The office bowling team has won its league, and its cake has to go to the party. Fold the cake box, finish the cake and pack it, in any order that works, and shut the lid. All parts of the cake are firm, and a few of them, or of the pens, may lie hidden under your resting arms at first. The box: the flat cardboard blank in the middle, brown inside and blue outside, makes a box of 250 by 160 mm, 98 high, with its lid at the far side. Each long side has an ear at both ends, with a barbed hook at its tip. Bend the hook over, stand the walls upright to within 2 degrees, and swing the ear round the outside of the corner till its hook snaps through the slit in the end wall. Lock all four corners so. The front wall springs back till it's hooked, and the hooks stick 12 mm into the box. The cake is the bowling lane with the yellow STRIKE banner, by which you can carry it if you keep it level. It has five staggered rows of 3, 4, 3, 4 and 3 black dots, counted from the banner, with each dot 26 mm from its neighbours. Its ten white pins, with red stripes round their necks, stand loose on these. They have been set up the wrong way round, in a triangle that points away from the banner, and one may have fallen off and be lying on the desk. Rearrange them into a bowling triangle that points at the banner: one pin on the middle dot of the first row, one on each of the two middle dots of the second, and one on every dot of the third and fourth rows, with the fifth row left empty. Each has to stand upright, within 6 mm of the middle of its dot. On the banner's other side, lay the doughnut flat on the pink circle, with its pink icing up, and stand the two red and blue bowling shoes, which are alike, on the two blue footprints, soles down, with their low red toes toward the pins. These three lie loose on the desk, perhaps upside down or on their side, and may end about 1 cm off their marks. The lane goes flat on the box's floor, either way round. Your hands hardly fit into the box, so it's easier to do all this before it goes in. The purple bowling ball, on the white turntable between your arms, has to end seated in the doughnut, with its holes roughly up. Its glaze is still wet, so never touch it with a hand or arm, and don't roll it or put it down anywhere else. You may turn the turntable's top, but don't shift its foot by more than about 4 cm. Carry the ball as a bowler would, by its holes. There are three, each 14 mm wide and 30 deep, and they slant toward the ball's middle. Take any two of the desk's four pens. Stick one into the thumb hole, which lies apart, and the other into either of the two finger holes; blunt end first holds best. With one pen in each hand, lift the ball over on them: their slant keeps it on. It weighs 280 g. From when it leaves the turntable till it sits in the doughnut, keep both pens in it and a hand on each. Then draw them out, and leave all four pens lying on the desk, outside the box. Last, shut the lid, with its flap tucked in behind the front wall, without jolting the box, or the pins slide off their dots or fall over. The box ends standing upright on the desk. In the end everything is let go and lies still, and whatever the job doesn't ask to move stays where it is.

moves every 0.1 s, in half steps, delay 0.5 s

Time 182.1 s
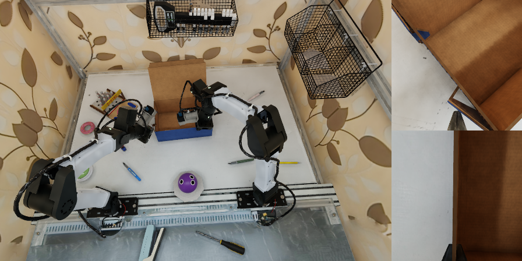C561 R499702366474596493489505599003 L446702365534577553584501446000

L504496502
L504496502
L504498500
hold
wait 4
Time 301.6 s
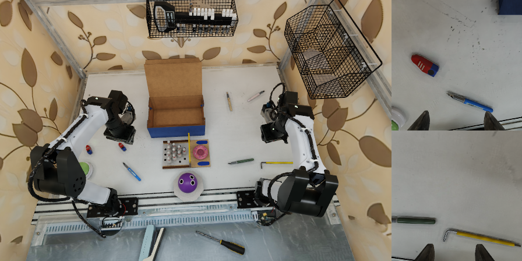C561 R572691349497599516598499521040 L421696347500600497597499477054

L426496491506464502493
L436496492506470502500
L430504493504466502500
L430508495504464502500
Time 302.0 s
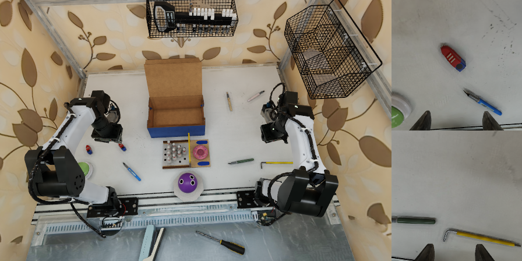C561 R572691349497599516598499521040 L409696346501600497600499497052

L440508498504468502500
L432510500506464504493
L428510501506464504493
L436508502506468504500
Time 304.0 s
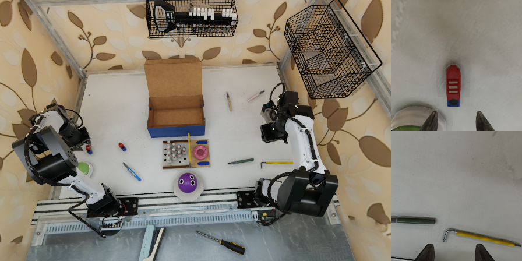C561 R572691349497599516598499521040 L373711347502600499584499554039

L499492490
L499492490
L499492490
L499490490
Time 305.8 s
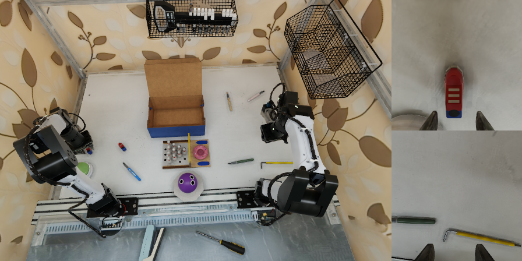C561 R572691349497599516598499521040 L374716345502600498584499555039

L496512498
L494506500
L496502500
L496500498
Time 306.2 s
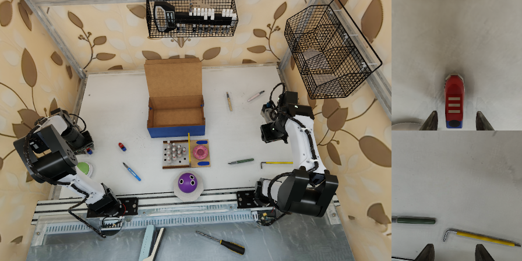C561 R572691349497599516598499521040 L373718346501600500584499555039

L496500496
L498500496
L498500496
L498500496
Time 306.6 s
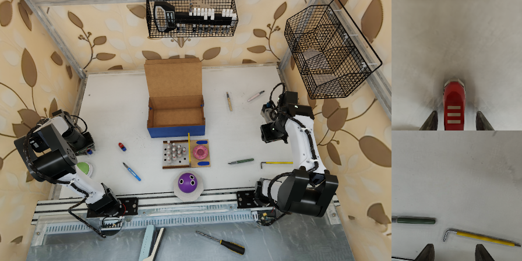C561 R572691349497599516598499521040 L373720346501600500584499555039

L498500496
L498500496
L498500496
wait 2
L498498500502500502472
L498498500502500502471
L498498500502500502484
L498496502502500502494
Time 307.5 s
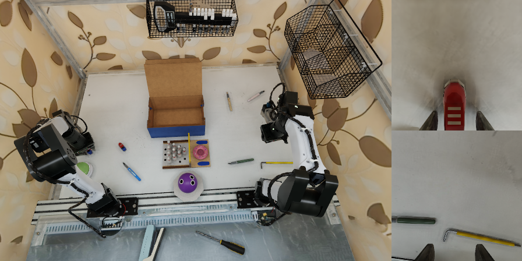C561 R572691349497599516598499521040 L373721346501600500584499554039

L498496502502500502494
L498496502502500502494
L498496502502500502504
hold
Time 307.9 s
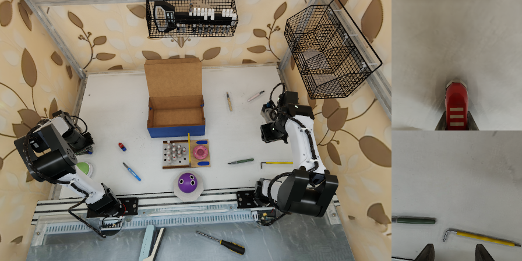C561 R572691349497599516598499521040 L373721345501600500584499554017

hold
hold
hold
hold
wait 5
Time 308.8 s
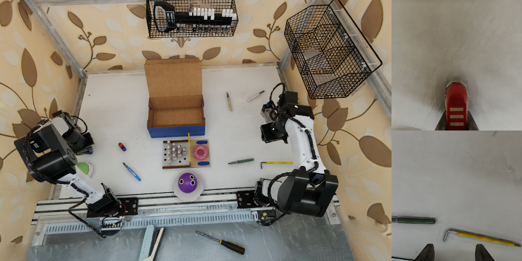C561 R572691349497599516598499521040 L373721345501600500584499554017

hold
hold
L512474499
L522448495
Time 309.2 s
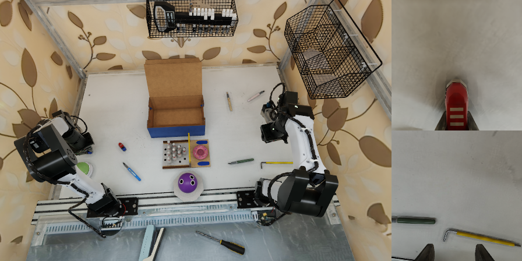C561 R572691349497599516598499521040 L373721346500600500584500554017

L549446491
L573458491
L589476488
L572496479492496495500
L570500475490492493500
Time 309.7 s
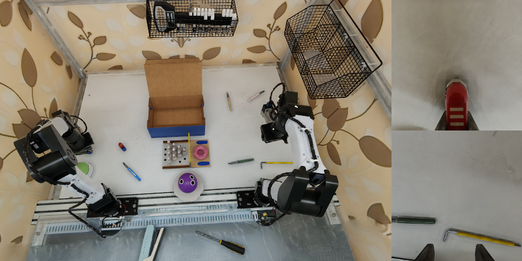C561 R572691349497599516598499521040 L373719345500600501584500554017

L574498479492492495500
L588494476494492498500
L571494481496494498500
L566494478496490498500
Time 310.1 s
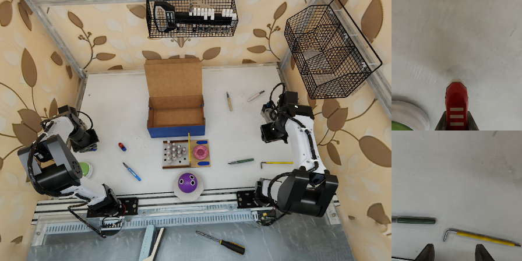C561 R572691349497599516598499521040 L383712345498600504586500551017

L570496479494490498500
L586496476492492497500
L568496478492492497500
L564496476492488499500
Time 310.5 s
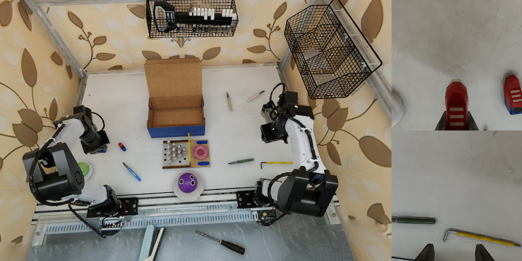C561 R572691349497599516598499521040 L395711343499600502587499549017

L568498474492488499500
L584496471492492499500
L564498476494490500500
L560496476494488500500
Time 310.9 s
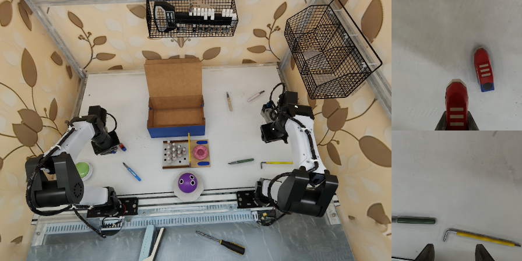C561 R572691349497599516598499521040 L407709341500600503588499548017

L558496478494486500500
L564496478494490502500
L555494484494490502500
L541492491496488502500
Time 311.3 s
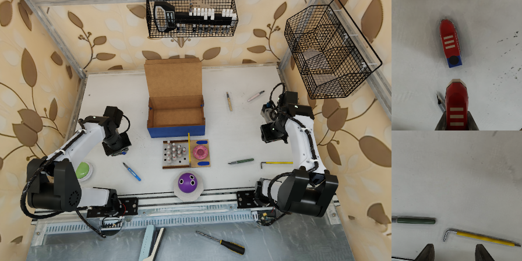C561 R572691349497599516598499521040 L419708339500600503588498547017

L526502498496488502500
L518510501496490502500
L514518503496492502500
L512522501496494502500
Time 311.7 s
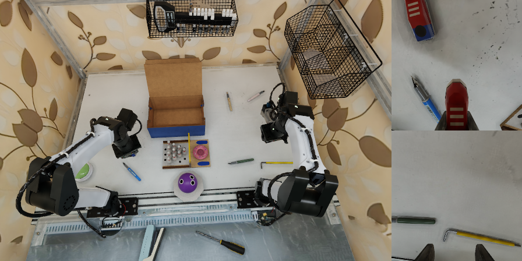C561 R572691349497599516598499521040 L429707337501600503588498547017

L512524501
L510526497
L510528495494498502500
L508526495494498504500
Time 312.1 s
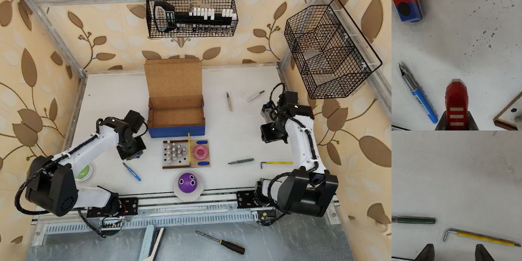C561 R572691349497599516598499521040 L434707335501600502587499550017

L506522496494498504500
L502518496496498502500
L500514496496498502500
L498512494494498504500
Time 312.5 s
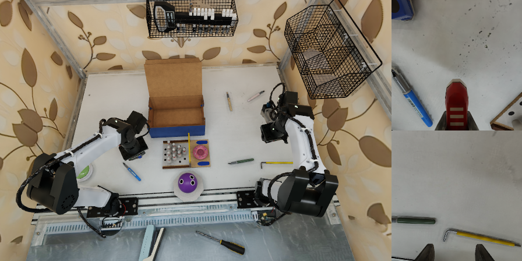C561 R572691349497599516598499521040 L435709335501600502586498551017

L500510496494498504500
L500510496494498504500
L500510496496498504500
L500510496496498502500
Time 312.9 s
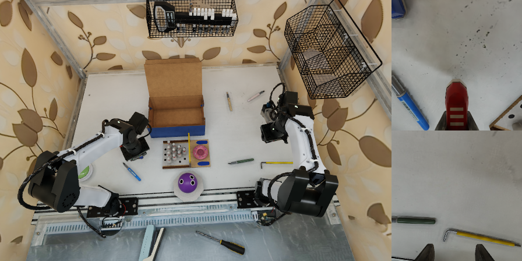C561 R572691349497599516598499521040 L436711336501600502586498551017

L500510496496498502500
L500510496494498504500
L498510494494498504500
L498510494494498504500
L498510494494498504500
L498510494494498504500
L498522494494498504500
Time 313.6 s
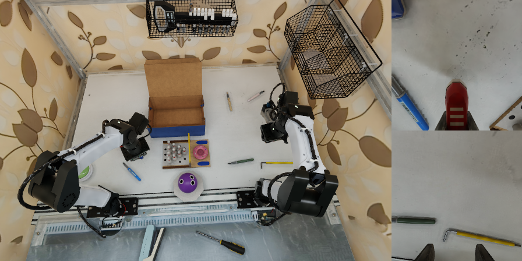C561 R572691349497599516598499521040 L436711336501600502586498551017

L498532494496498502500
L500530496
L500528498
L504524504
L504526504
L502524502
L502522502
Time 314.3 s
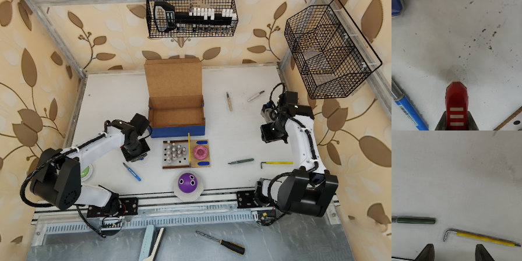C561 R572691349497599516598499521040 L436714335500600500586500551017

L502522500
L502520500
L502514500
L502510500
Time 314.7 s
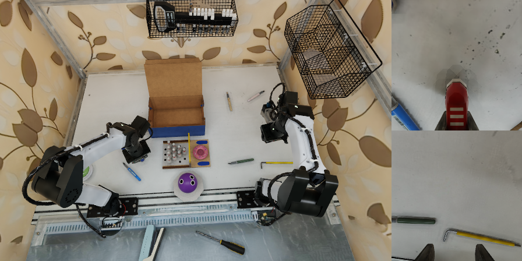C561 R572691349497599516598499521040 L436717335500600500586500551017

L502506500
L500506498
L500506496
L500506496
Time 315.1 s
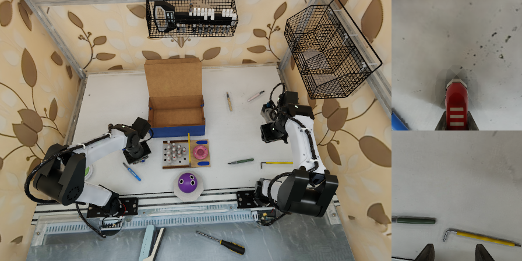C561 R572691349497599516598499521040 L436720335500600501586499551017

L500506496
L500506496
L500506496
L498506496
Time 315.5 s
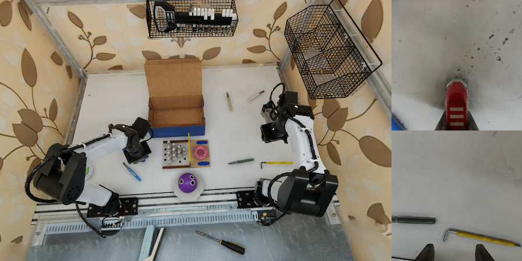C561 R572691349497599516598499521040 L436720335501600501586499551017

L498504496
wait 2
L500500500498500500517
L500500500498500500517
L500500500498500500511
hold
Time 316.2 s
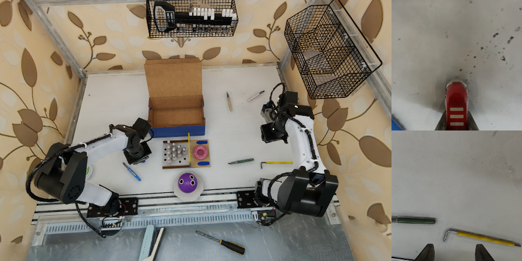C561 R572691349497599516598499521040 L436721335500600501586499551017

hold
hold
hold
L502498502
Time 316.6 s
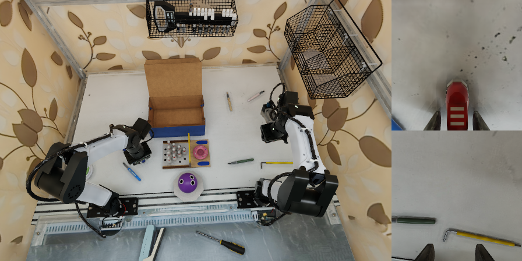C561 R572691349497599516598499521040 L436721335500600500586500551033

L504498504
L504498504
L504496504
L504496504
L504496504
L504496504
L504496504
L504496504
L504496504
L502496504
L502498504
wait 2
R470500498502500500500 L496482500
R440500494506498502500 L490464499502500500500
R416500492510496505500 L486448499
R440500492510502503500 L486454497
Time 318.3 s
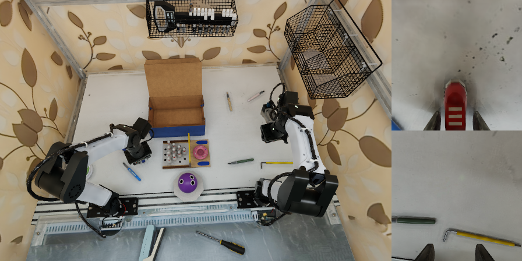C561 R572691349497599516598499521040 L436721335500600500586500551033

R444498496510506503500 L462460492502504502500
R438500498510506503500 L437466486502506506500
R420502497512504505500 L417462484504508506500
R440500498512506505500 L435472486502510506500
R442498502514510505500 L433476482501512508500
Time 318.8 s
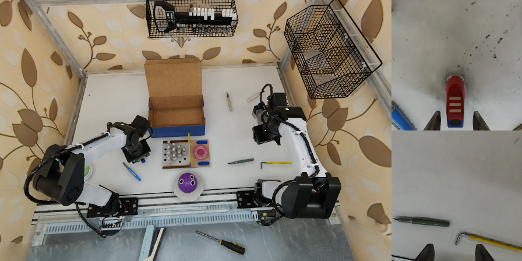C561 R562691348494598518596501527040 L436716336501600501585498552033

R438498504514510505500 L427476481499514508500
R420498501516506505500 L413468484503512508500
R442498504514506505500 L433474486503512508500
R441498508514510505500 L437472488503516508500
